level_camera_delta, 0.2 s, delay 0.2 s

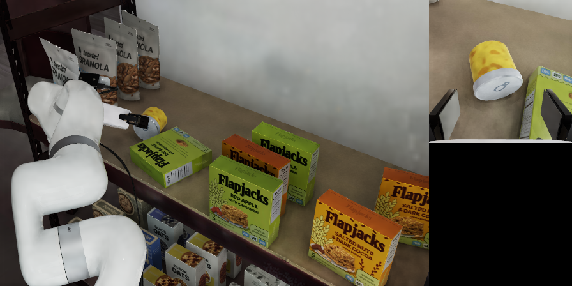R -212 665 1087, 54 57 62, 82 -19 -54, 87. Camera 744, 0 56 83, 100 0 0

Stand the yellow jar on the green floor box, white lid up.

R514506520483479502501
